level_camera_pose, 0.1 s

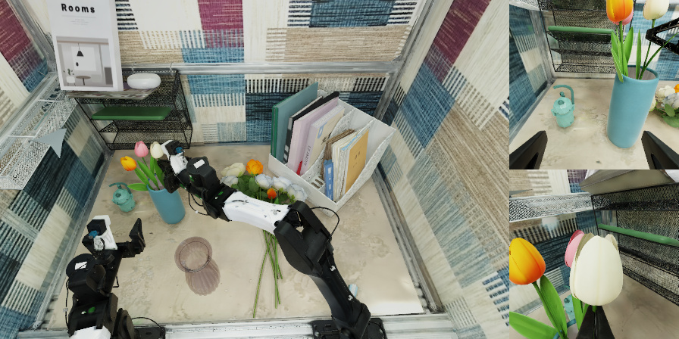R -276 616 521, -82 2 57, 56 14 81, 4. L -372 690 360, -5 10 99, 100 0 5, 92. Camera 886, 0 78 63, 100 0 0
R431654380418502557556514581004 L407672340495510599600500505092

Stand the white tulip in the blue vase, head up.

R431654380418502557556514581000
